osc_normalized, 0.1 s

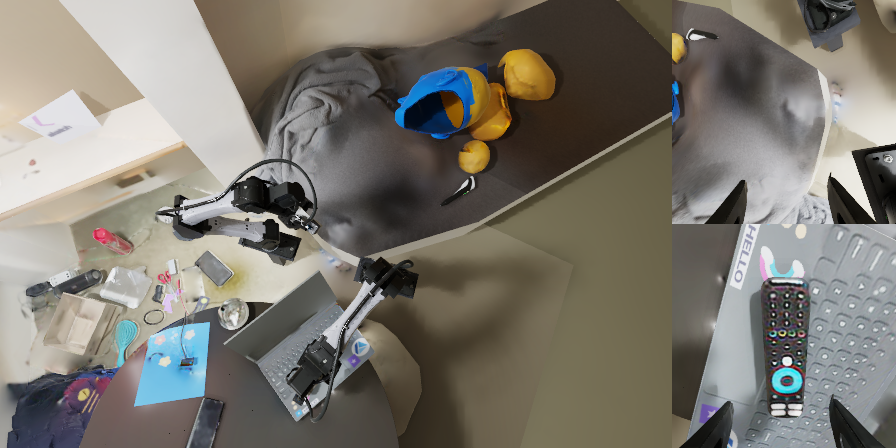R -351 -88 96, -17 4 -98, 22 98 0, 67. L 74 82 188, 27 -50 -82, -84 29 -45, 56. Camera -290 -124 1223, 33 10 -94, 30 -95 0

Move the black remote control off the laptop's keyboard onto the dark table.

[-0.011, 0.007, -0.040, 0.000, 0.000, 0.000, -0.47, 0.000, 0.000, 0.000, 0.000, 0.000, 0.000, -0.21]
